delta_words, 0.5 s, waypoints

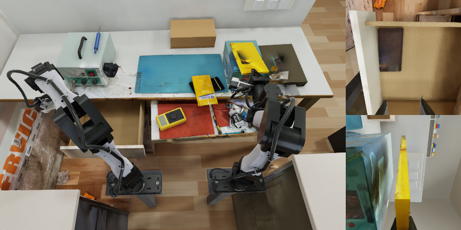R 331 690 587, -1 3 100, 1 -100 3, 7. L -404 721 401, -6 100 -2, -3 1 100, 32. Camera 871, -2 87 48, 100 2 0

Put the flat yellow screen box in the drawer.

R left 12 up 4 near 6 ccw 2 close 7 L right 0 tipaway 0 close 1
